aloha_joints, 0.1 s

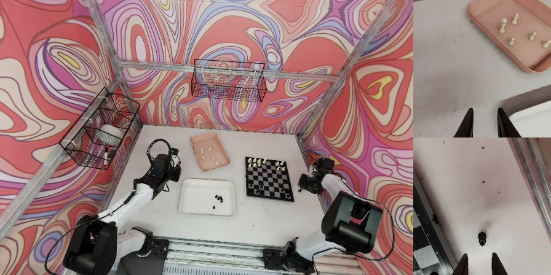R joints -24 94 58 -34 0 0, 321 -449 66, 31 -14 -94, -42 -91 -1, 22. L joints -14 69 36 -8 0 1, 336 218 134, 73 -19 -66, -25 -97 0, 22. Camera -93 53 882, 65 3 -76, 7 -100 3
[-0.247, 1.203, 0.632, -0.141, 0.006, 0.011, 0.25, -0.419, 1.633, 1.006, -0.595, 0.003, 0.003, 0.25]

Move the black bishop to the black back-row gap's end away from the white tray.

[-0.247, 1.203, 0.632, -0.141, 0.006, 0.011, 0.25, -0.426, 1.702, 0.980, -0.526, 0.000, 0.001, 0.24]
